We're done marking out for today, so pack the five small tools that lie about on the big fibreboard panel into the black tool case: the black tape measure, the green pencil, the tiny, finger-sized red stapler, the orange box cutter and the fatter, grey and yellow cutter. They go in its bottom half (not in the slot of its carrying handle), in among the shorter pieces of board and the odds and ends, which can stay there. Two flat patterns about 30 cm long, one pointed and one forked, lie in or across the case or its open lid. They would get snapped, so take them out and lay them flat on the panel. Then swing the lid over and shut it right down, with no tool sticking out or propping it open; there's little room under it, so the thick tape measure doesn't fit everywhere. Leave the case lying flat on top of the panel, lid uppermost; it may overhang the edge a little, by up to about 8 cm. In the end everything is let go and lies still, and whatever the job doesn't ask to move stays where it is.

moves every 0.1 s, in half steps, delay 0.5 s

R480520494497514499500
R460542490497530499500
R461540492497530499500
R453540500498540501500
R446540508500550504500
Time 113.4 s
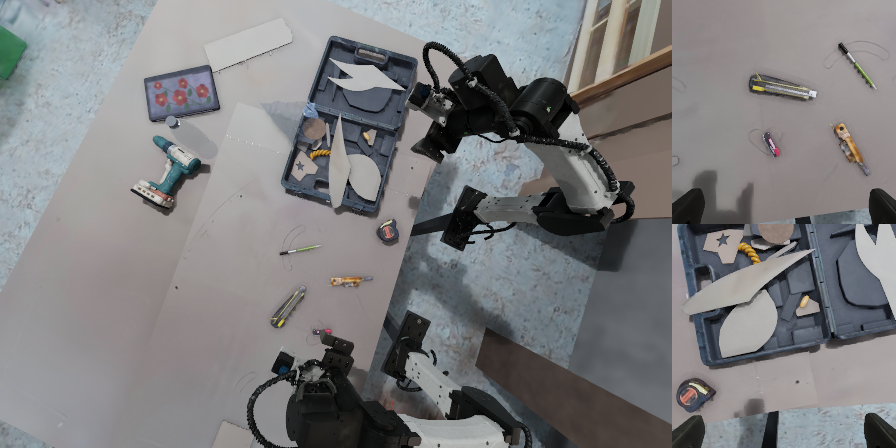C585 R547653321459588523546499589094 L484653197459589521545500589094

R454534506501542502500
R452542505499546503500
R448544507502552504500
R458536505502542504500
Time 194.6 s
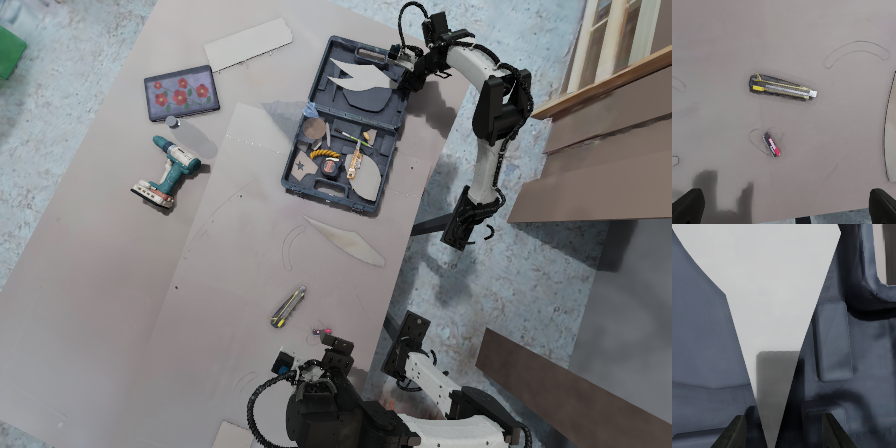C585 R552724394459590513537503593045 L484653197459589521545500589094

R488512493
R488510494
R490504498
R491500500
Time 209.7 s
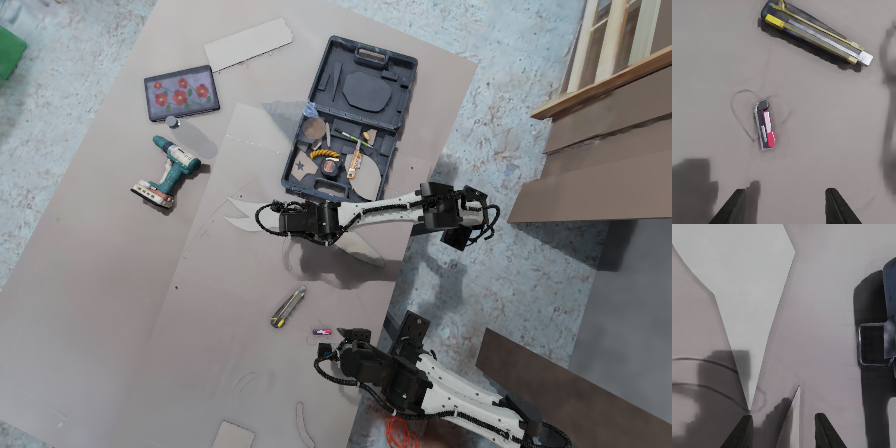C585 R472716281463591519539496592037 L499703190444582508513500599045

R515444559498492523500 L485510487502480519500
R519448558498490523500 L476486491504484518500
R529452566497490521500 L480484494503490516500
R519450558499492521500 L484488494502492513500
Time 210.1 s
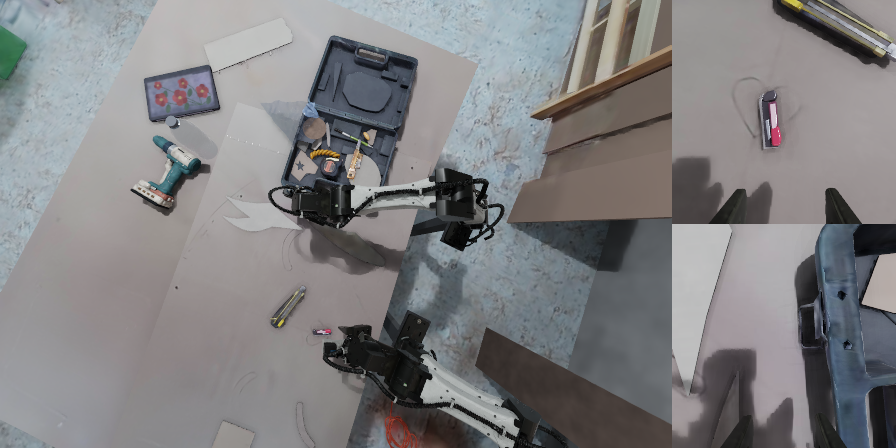C585 R480717291463591518539497592037 L501712189440580503505500600045

R517448558499492521500 L488492494501492511500
R520450557499490521500 L490494494500492509500
R533454564499490521500 L491496495499494507500
R525454557499492521500 L494496496
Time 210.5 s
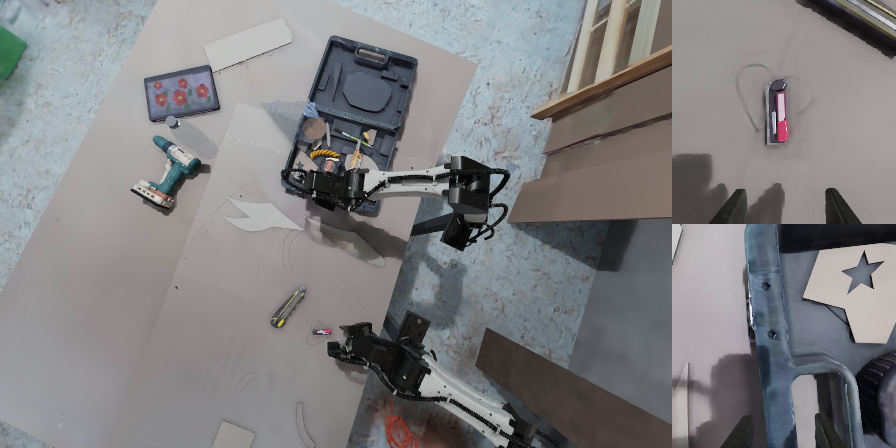C585 R486716301461590518539499592037 L501715188437578501500499600045

R523452558500492522500 L497498499
R522452556500490522500
R530454563500488522500
R522454556500490520500
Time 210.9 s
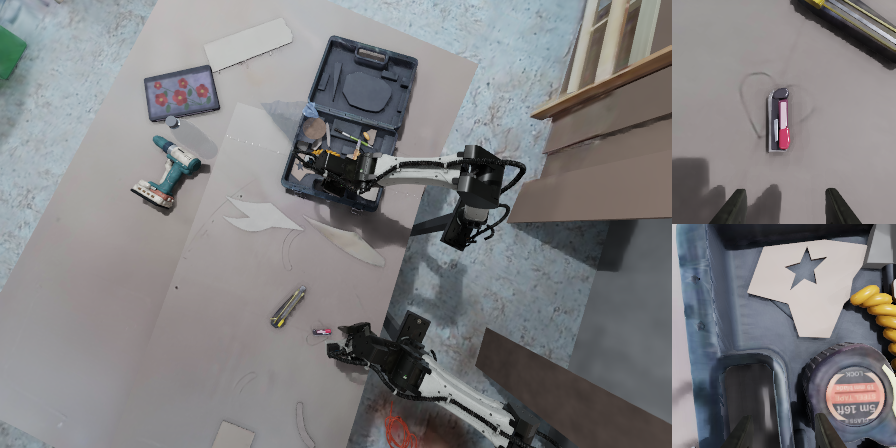C585 R491716310459589517539500592037 L500714188435576499498499600045

R521454554503490521500
R523454553503488521500
R534454562501488521500
R526452554503490521500
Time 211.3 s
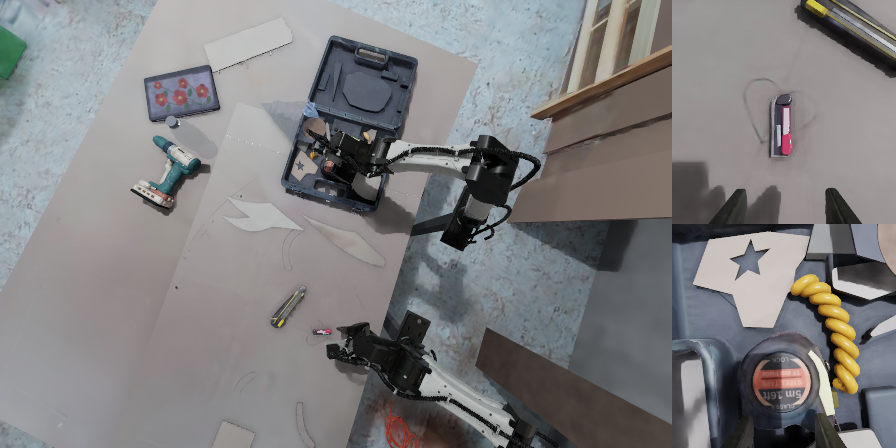C585 R498716322456588516540503592037 L499714187433574498496499600045

R526454554503488521500
R526454554503486521500
R534456562503486521500
R528456553505490520500
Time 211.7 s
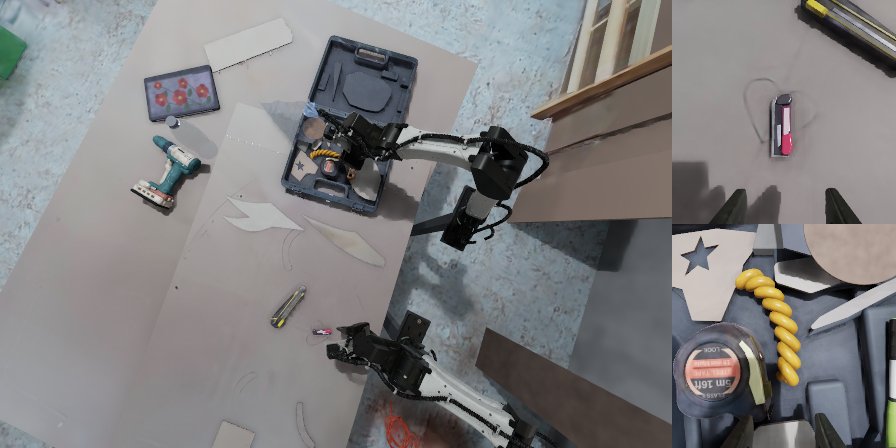C585 R504716332454588516539504592037 L499714187433574498496499600045

R527458552505488520500
R525458552505486520500
R531460561503486521500
R524462555504488518500
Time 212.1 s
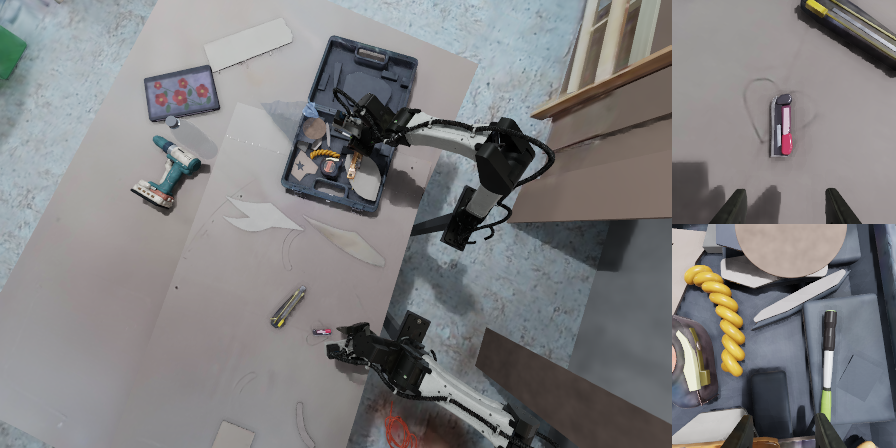C585 R511715342452586515539506592037 L499714187433574498496499600045

R522464556503488516500
R522472556501486515500
R534480562498486514500
R533484546496488511500
